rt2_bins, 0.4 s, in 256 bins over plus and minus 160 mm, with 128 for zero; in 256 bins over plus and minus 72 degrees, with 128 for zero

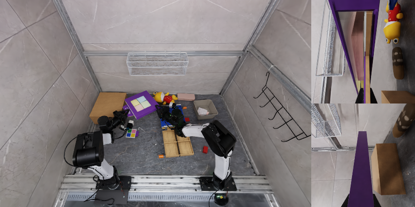R 428 53 198, 72 69 -4, -4 -2 -100, 23. L 401 255 191, 79 -61 -1, -2 0 -100, 3. Camera -122 54 892, 65 1 -76, 1 -100 0

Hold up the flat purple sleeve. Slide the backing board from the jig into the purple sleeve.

0 122 138 128 128 128 129 255 128 129 128 128 128 128 255
